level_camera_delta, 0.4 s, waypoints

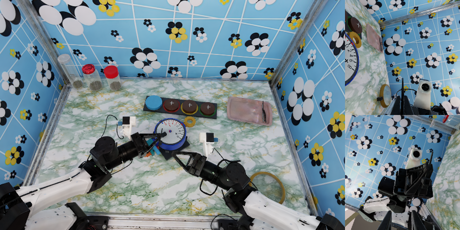R 15 635 278, -90 -16 41, 0 94 35, 25. L -47 655 354, 86 3 51, 15 -97 -19, 4. Camera 884, 1 83 56, 100 -1 0

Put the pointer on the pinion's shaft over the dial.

R500500500500500499501 L509467461516516486496
